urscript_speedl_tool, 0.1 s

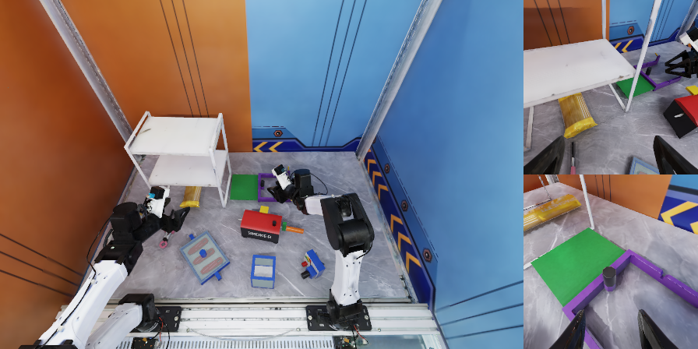R 48 800 607, -63 47 62, 72 5 69, 48. L -294 674 431, 43 35 83, 89 -3 -45, 82. Camera 879, 0 76 64, 100 1 0

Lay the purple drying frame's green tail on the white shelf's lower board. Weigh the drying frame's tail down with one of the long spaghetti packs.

speedl(in_tool([-0.005, 0.010, 0.017, -0.01, 0.00, -0.12]), a=5) # right
rq_move(129) # right
speedl(in_tool([-0.081, -0.121, -0.063, 0.27, -0.07, -0.08]), a=5) # left
rq_move(38) # left
